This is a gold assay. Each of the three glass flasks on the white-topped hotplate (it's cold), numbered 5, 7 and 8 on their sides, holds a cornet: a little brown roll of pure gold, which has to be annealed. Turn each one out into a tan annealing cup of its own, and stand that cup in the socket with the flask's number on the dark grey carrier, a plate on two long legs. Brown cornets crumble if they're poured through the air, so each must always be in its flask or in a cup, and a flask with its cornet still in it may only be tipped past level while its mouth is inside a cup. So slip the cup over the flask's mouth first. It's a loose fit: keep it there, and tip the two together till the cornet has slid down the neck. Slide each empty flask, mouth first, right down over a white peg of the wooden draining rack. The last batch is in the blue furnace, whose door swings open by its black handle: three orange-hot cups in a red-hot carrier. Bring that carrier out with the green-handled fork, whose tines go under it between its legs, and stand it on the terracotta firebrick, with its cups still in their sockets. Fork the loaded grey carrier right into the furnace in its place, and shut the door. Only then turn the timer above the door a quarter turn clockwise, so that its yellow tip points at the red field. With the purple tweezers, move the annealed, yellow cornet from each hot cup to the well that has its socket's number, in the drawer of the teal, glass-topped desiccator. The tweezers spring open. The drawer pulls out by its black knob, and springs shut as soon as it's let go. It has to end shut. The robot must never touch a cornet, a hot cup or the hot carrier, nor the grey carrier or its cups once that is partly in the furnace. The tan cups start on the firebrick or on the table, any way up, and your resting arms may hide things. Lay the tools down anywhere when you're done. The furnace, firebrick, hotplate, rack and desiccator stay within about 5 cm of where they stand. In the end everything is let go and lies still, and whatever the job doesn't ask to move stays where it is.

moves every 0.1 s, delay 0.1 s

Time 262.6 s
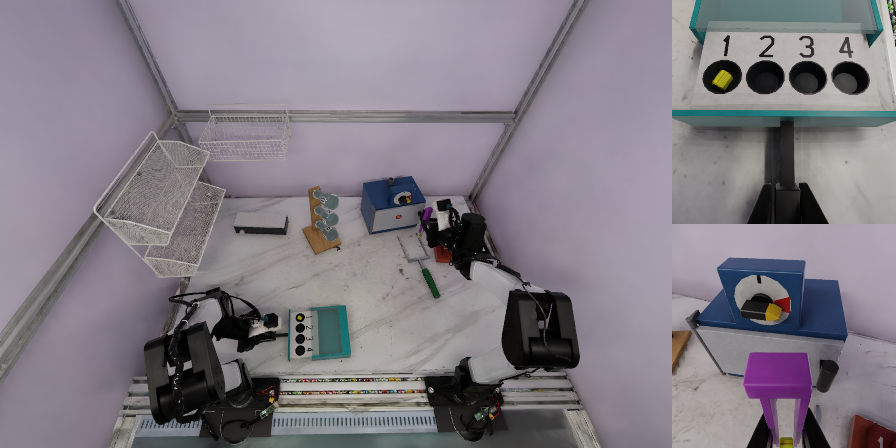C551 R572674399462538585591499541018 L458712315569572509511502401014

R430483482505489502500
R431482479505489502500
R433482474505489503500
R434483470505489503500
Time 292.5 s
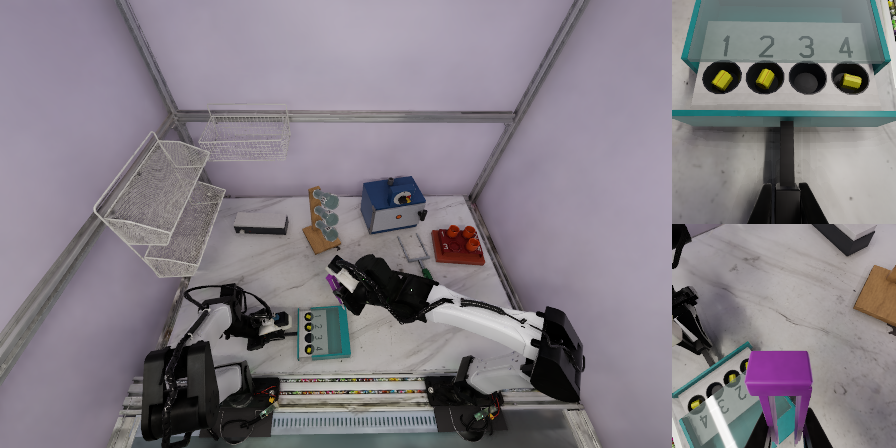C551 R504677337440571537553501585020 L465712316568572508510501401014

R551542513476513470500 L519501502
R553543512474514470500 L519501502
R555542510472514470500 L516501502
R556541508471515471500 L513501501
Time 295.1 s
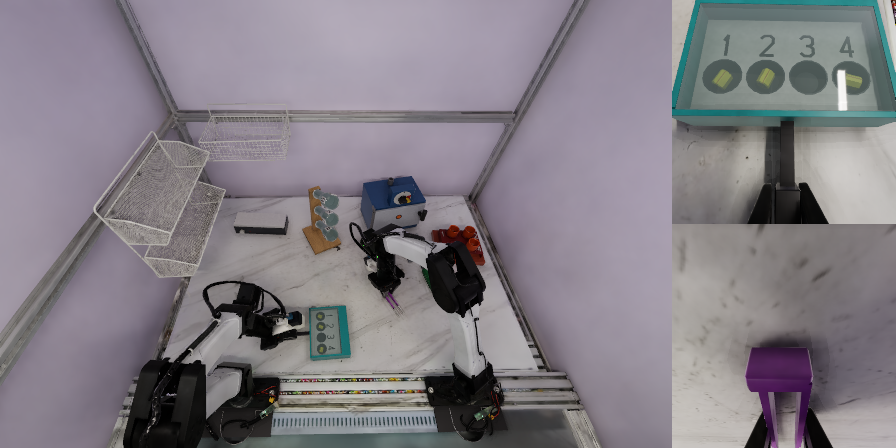C551 R546719351515595473586501551020 L473712316569572508511501401014

R502498496
R502498497
R501498498
hold
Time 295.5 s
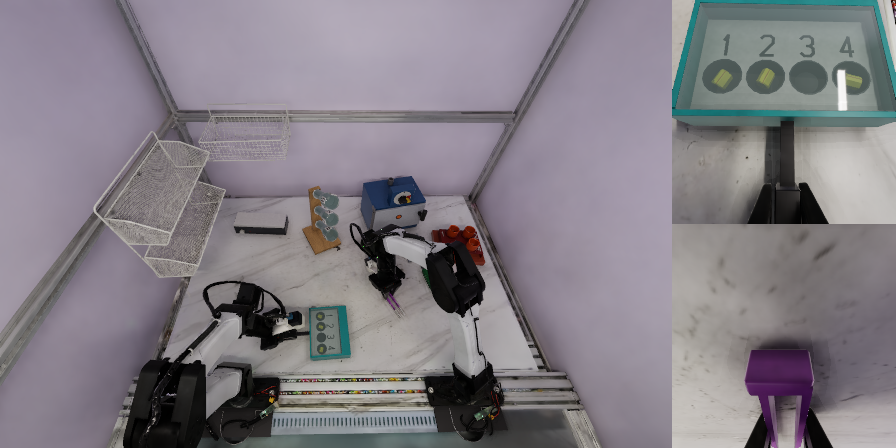C551 R547719350516595471586501550020 L473712316568572508511501401014

hold
R499499501
R499499501
R499499501
R499499501
R499499501
R499499501
R499499501
R499499501
R499499501500500501522 L500500500501500500521
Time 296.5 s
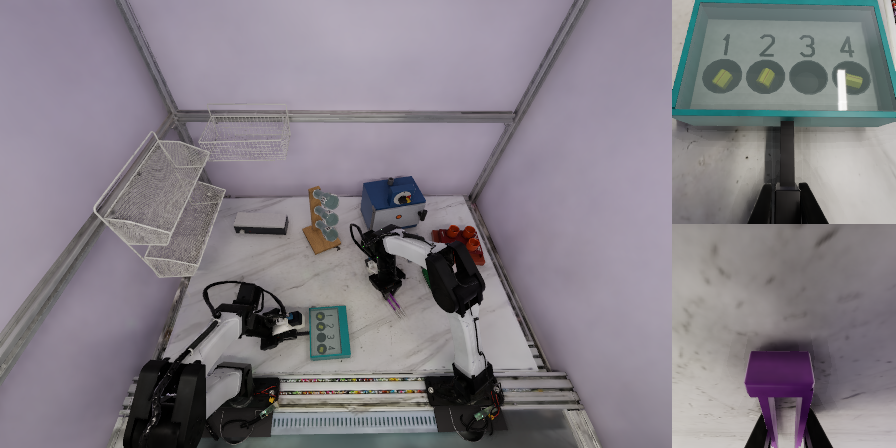C551 R547719350516594471586501550020 L473712316568572508511501401014

R499499501500500501522 L500500500501500500521
R499499501501500501511 L499500500500499500513
R499499502 L497503501
R499499502 L497503500
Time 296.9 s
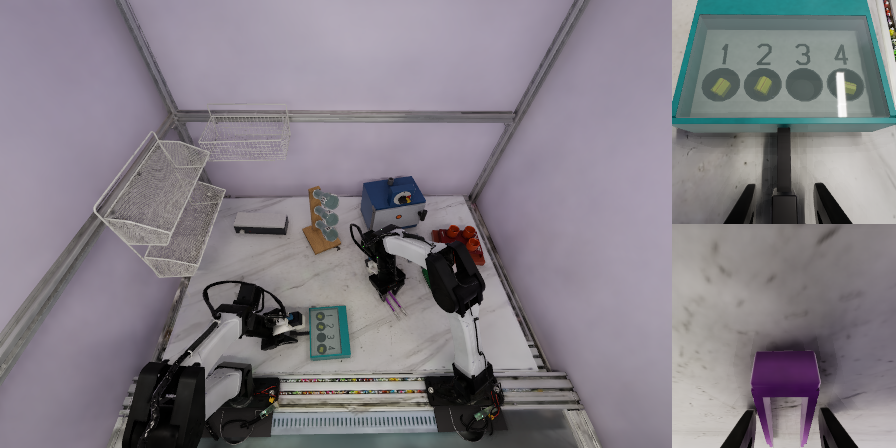C551 R547719350516594470586501550041 L474711316570571508510502400034

R499499502 L497503500
R499499502 L497503500
R499499502 L497503501
R499499502 L498502501
R499499502 L498502500
R499499502 L498502500
R499499502 L498502501
L498501501
R499499502
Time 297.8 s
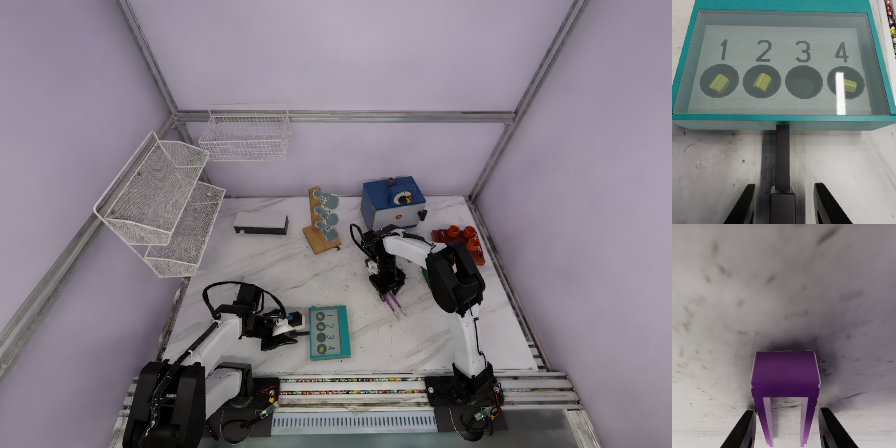C551 R547719350516594470586501550041 L474712316570571508511501401034

hold
hold
hold
hold
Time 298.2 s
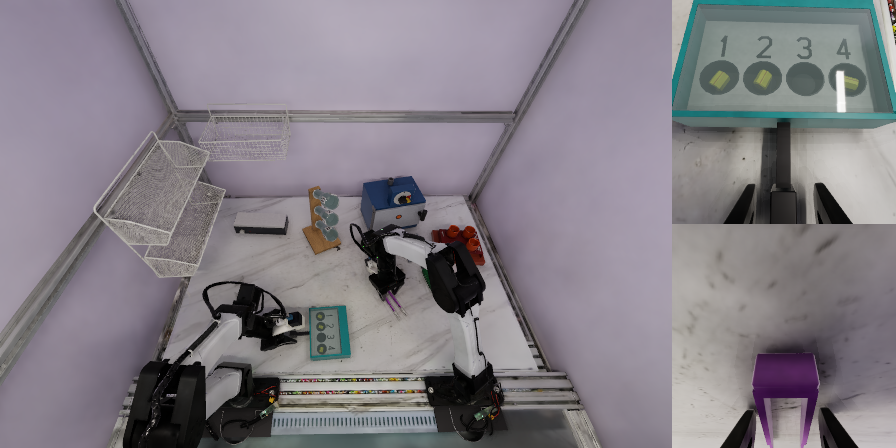C551 R547719350516594471586501550041 L473712316569572508511501401034

R500493499 L497496500
R501487499 L494493500
R501475499502500501500 L486483499
R501463499504500502500 L480473499
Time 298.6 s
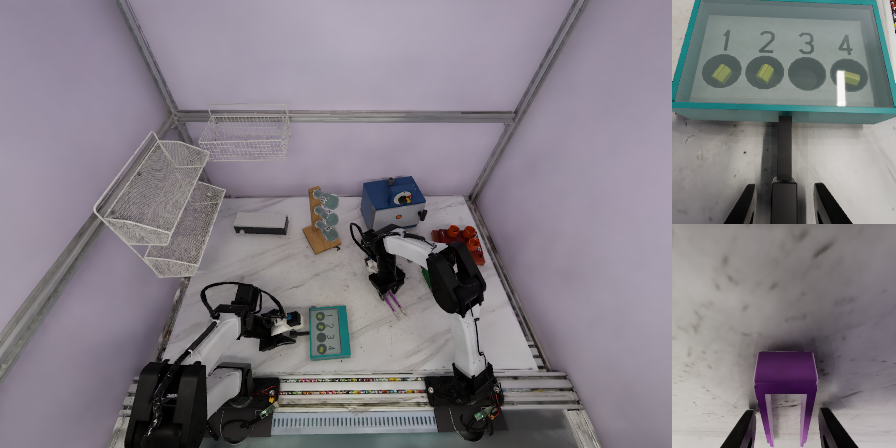C551 R546718350515595472586501550041 L472712316569572509513500401034

R500455500512500506500 L475465497502503500500
R500453500518500509500 L474464491501505499500
R501456499521500511500 L480470486499506499500
R500462500523500512500 L487476483497507498500
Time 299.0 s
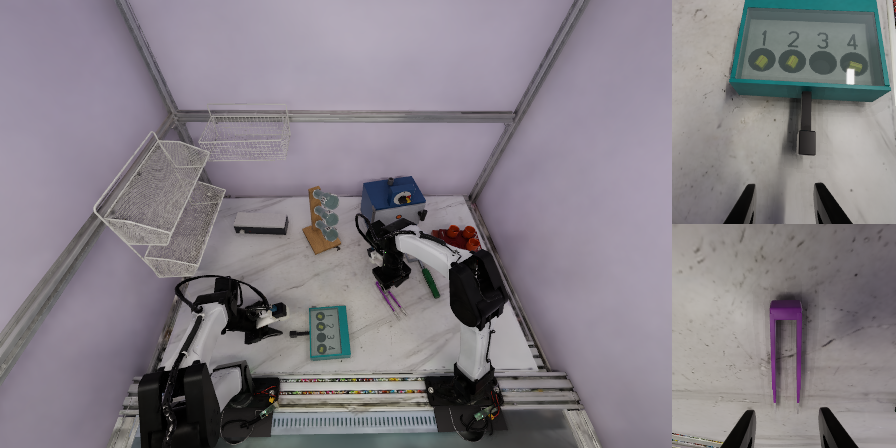C551 R546704350507599486586501551041 L462702319567573515517505402034

R497474504519501510500 L496486483497507498500
R496483506516501508500 L501492486497506498500
R495493508509501504500 L502495490498504499500
R495500506505501502500 L502496493498503499500
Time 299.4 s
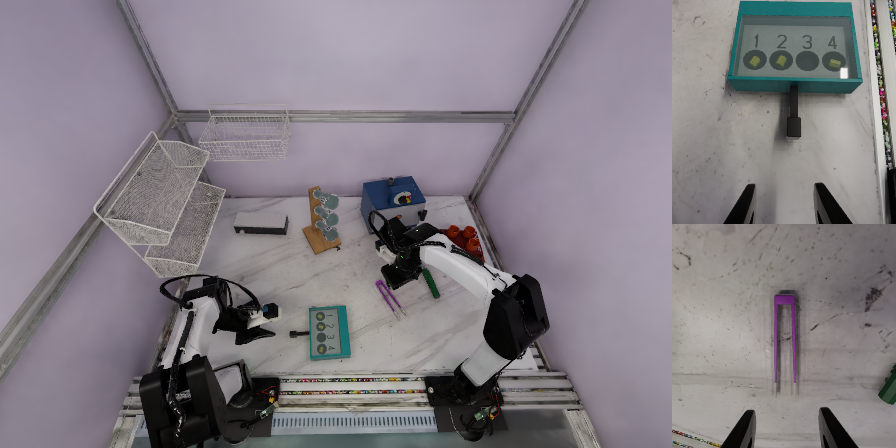C551 R547693350496600505586501551041 L459699316568572511513503401034

R496502506 L502496496
R496503505 L502496497
R497503503 L501497498
R497502503 L501498498
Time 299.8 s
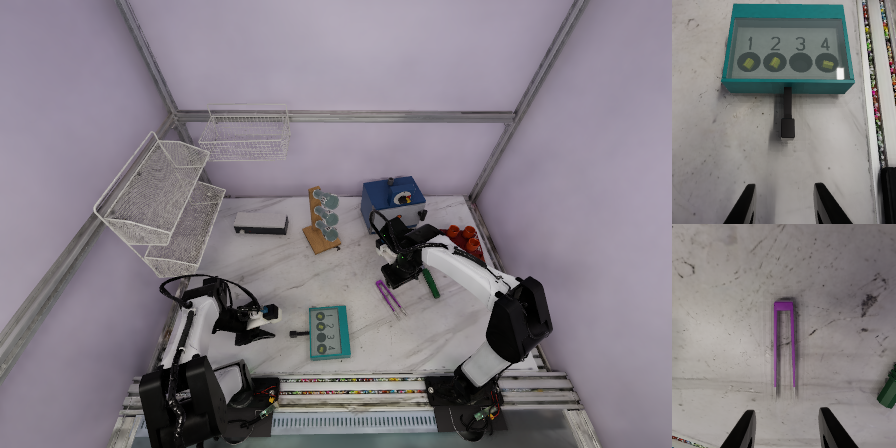C551 R547693351495600508586501550041 L460698316569572510511503401034

R498502502 L501499499
R498502501
R499502501
R499502500
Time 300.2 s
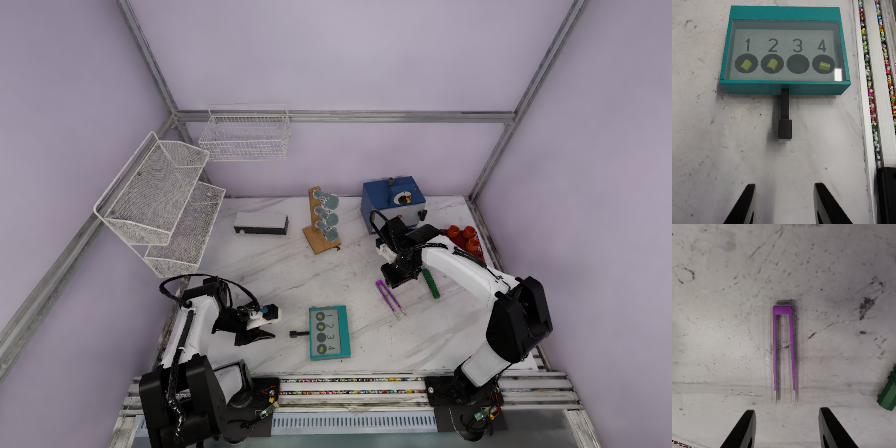C551 R547693351494599509587500549041 L460698315569572509511502401034

R499502499
R499502499
R500502499
R500502500
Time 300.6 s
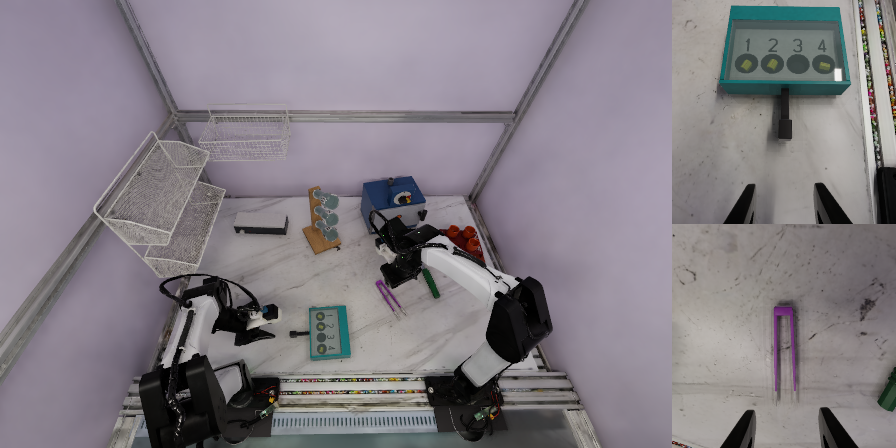C551 R546693351494599509587500550041 L460698315569572509511502401034

R500502500
hold
hold
hold
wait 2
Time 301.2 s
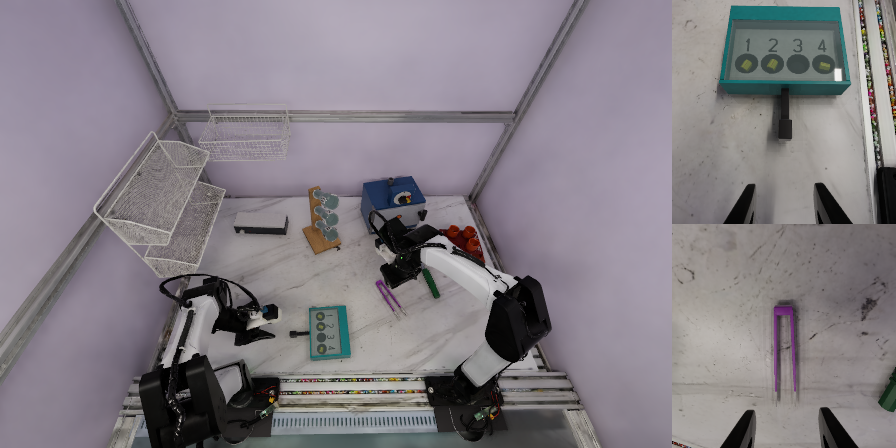C551 R546694351495599509587500550042 L460698315569572509511502401034

hold
hold
hold
hold
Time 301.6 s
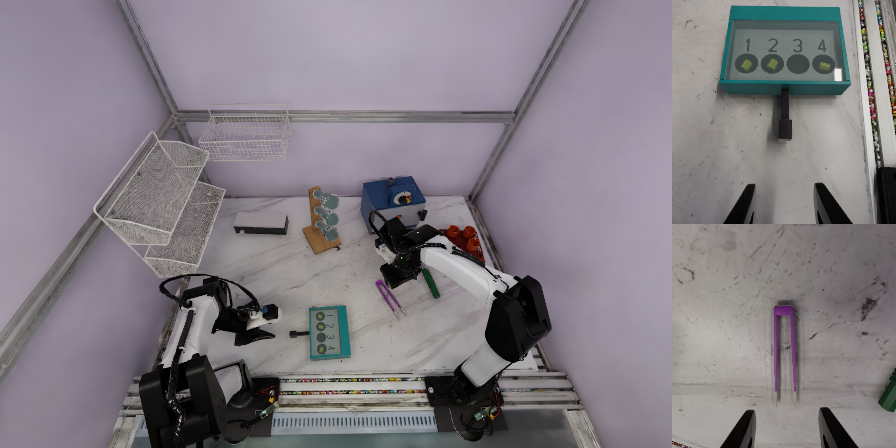C551 R546694351495600508587500550042 L460698315569572509511502401034

hold
hold
hold
hold
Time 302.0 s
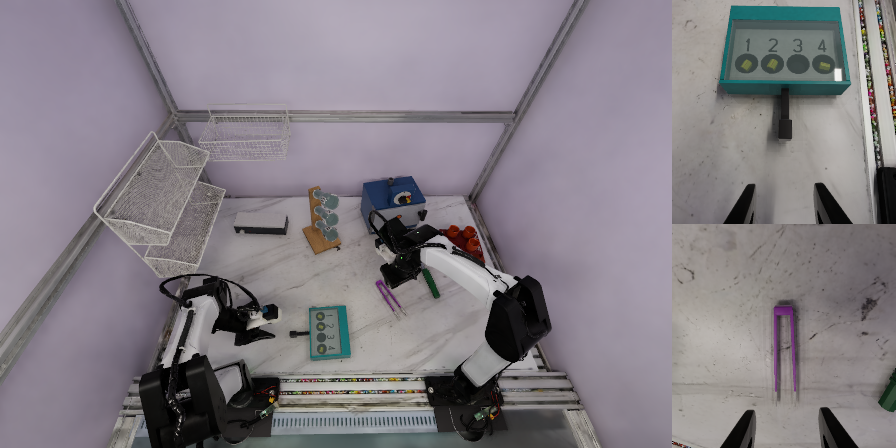C551 R546694351495600508587500550042 L460698315569572509511502401034

hold
hold
hold
hold
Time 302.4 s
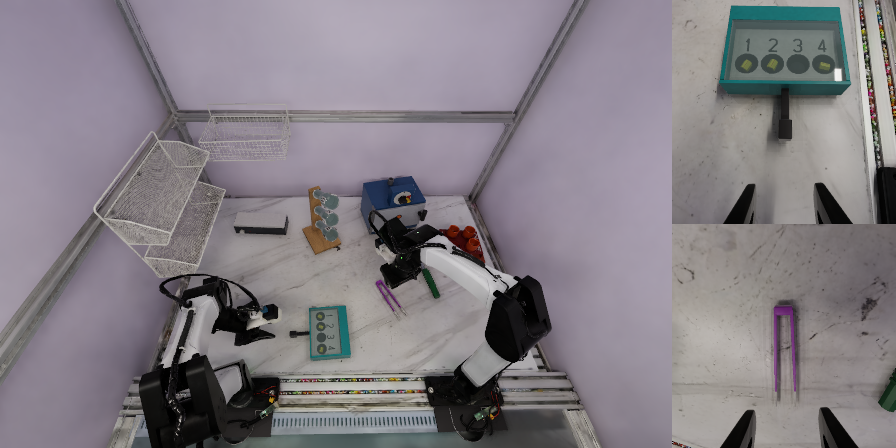C551 R546694351495600508587500550042 L460698315569572509511502401034

done
